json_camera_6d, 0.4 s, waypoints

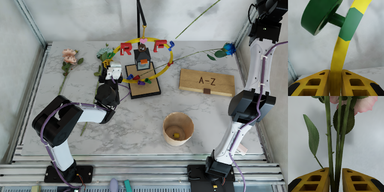R 395 -437 709, -8 -98 16, 66 7 75, 12. L -153 -148 903, -14 -94 31, 95 -4 32, 10. Camera 950, 1 -50 -87
{"right": {"position": [0.395, -0.437, 0.709], "rotation": [0.751, -0.164, -0.640, 0.656, 0.074, 0.751], "gripper": 0.012}, "left": {"position": [-0.153, -0.148, 0.903], "rotation": [0.292, -0.339, -0.894, 0.946, -0.036, 0.323], "gripper": 0.010}}

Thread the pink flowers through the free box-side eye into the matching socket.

{"right": {"position": [0.392, -0.436, 0.739], "rotation": [0.758, -0.206, -0.619, 0.647, 0.117, 0.754], "gripper": 0.000}, "left": {"position": [-0.153, -0.148, 0.903], "rotation": [0.293, -0.339, -0.894, 0.946, -0.036, 0.323], "gripper": 0.000}}
